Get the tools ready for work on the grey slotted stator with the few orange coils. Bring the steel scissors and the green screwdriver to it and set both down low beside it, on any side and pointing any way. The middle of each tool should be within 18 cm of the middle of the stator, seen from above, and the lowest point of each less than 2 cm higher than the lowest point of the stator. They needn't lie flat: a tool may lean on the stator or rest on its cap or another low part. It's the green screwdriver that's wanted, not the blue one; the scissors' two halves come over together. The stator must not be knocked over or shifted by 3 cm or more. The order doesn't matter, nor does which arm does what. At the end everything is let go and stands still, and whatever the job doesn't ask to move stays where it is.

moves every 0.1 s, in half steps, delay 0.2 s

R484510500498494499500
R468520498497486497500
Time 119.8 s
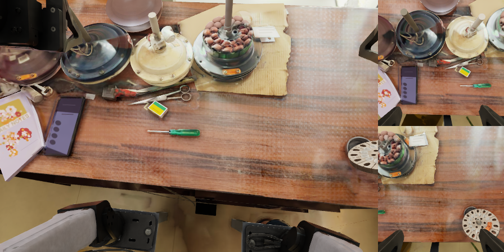C569 R567562297504589546599501490092 L444561307503588547600500493092

R440536498495472496492
R420542497498462493492
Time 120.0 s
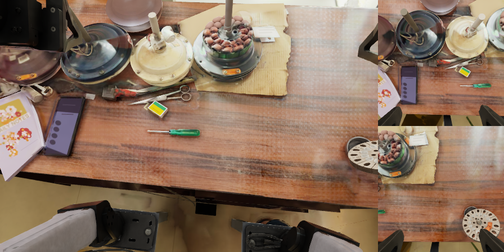C569 R565564297502590544600502492092 L444561307503588547600500493092

R402548497500446490489
R390554498500434487493
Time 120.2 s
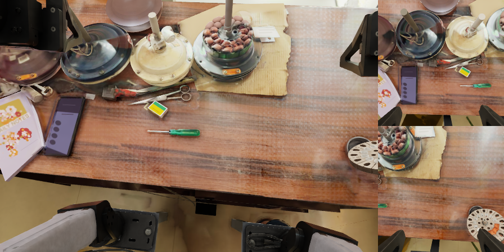C569 R559569296498592540600502501085 L444561307503588547600500493092

R389558503499426486491
R391560504499420486494
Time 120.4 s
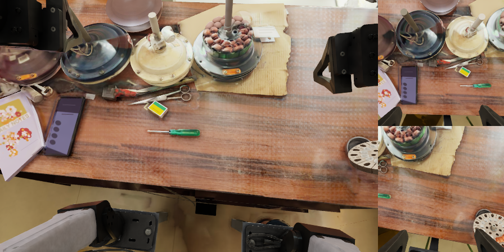C569 R549574295493593537598500518079 L444561307503588547600500493092

R397560506499420486491
R400566506497418487494
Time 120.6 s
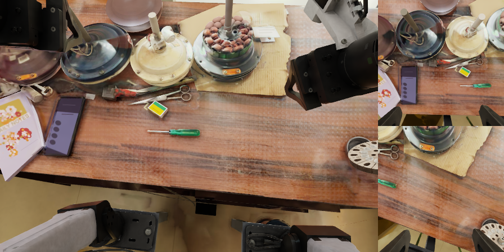C569 R540580294488594533592498538073 L444561307503588547600500493092

R398574507494416488491
R398578505494416488493
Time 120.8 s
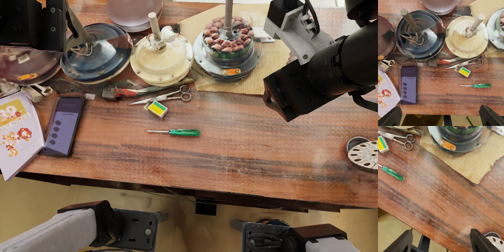C569 R532585294485595528582496557068 L444561307503588547600500493092

R394582504493414489490
R392586502492414491493
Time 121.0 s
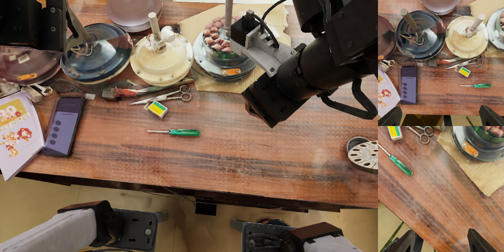C569 R524592294484596521568496573062 L444561307503588547600500493092

R393596501491416492490
R393602498489418494493
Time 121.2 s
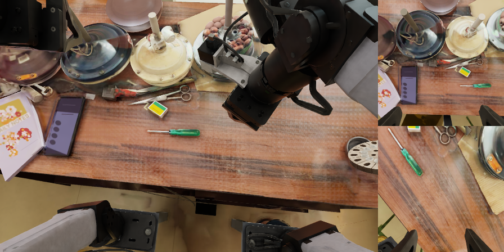C569 R518597294483597516555496583057 L444561307503588547600500493092

R406598495493430496492
R417590494494442501495
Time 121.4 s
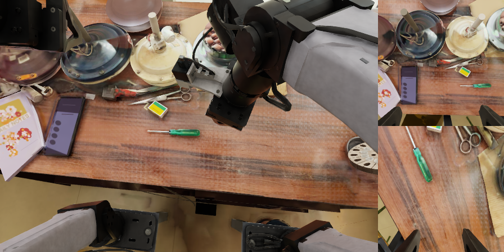C569 R508607294485599507531498595049 L444561307503588547600500493092

R438570493497462503495
R453556495498478506500
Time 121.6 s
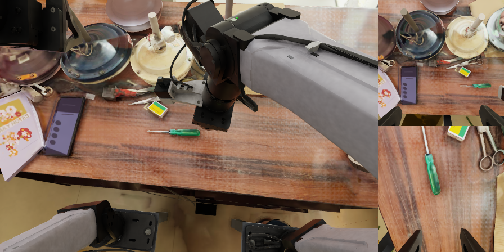C569 R502615294486599503516499599045 L444561307503588547600500493092

R469532493498488506500
R479518494496494505500
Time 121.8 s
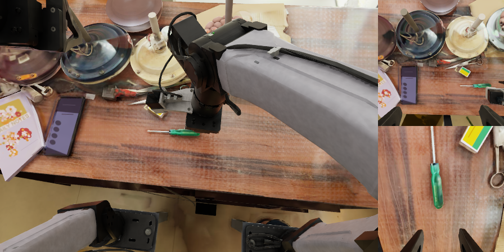C569 R498620294486599502509499600043 L444561307503588547600500493092

R485508490495494503500
R487508487493494502500
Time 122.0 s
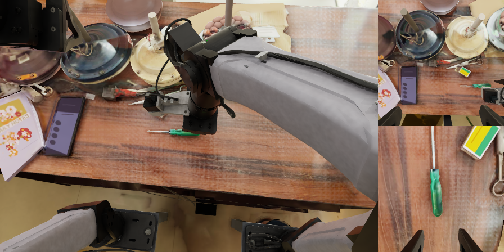C569 R497621295485599504509498600043 L444561307503588547600500493092

R490508484493496502500
R490508484493496502500
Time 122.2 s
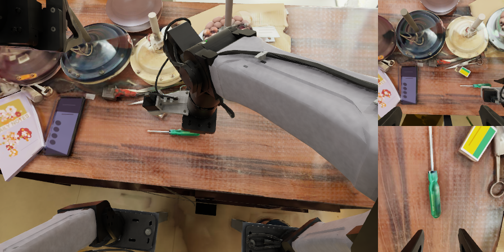C569 R497621295485599504509498600043 L444561307503588547600500493092

R492506488493496502500
R495506491493498502500
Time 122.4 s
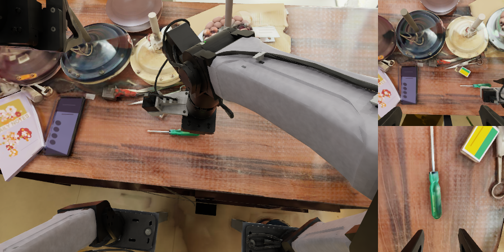C569 R496621294485599503508498600043 L444561307503588547600500493092

R498502493
R500498497
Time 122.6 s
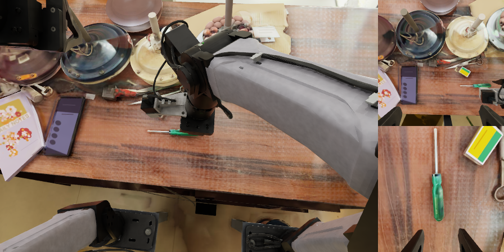C569 R496622294484599501507500600043 L444561307503588547600500493092

hold
hold
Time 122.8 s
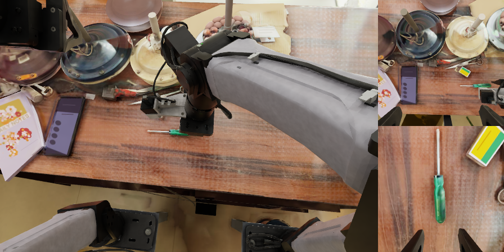C569 R495622293484599500507501600043 L444561307503588547600500493092

hold
hold
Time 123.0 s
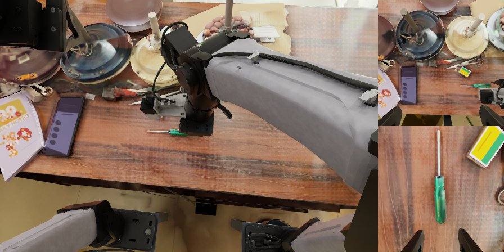C569 R495622293484599500507501600043 L444561307503588547600500493092

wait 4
R493512499501498498500
R484526500
R479546501501496498500
R477564499
R484568500
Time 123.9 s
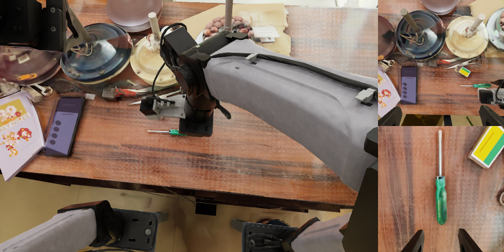C569 R494624293484599499505502600043 L444561307503588547600500493092

R490564500
R493548502
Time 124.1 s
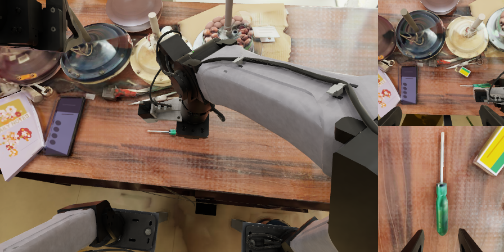C569 R493629293485599498504502600043 L444561307503588547600500493092

R493538505
R495526503
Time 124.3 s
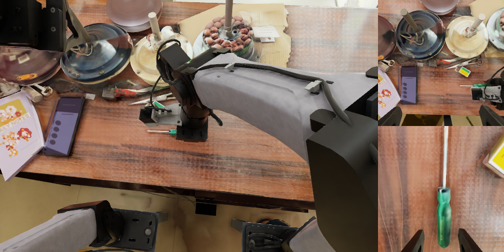C569 R493633292485599498504503600043 L444561307503588547600500493092

R497520500
R500516497
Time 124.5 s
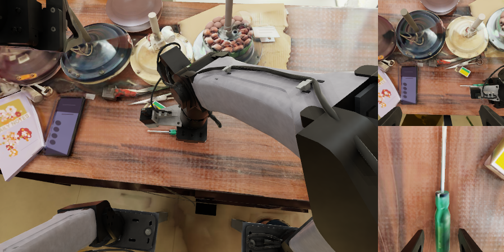C569 R492634293484599499504502600043 L444561307503588547600500493092

R501516496
R502516494
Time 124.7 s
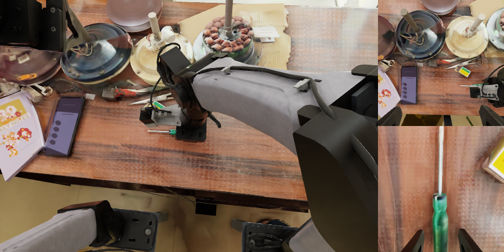C569 R492634294483599500504501600043 L444561307503588547600500493092

R502516494
R502514494
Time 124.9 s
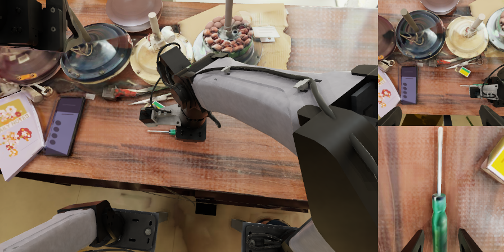C569 R492634294483599500504501600043 L444561307503588547600500493092

R501508498
R502506501
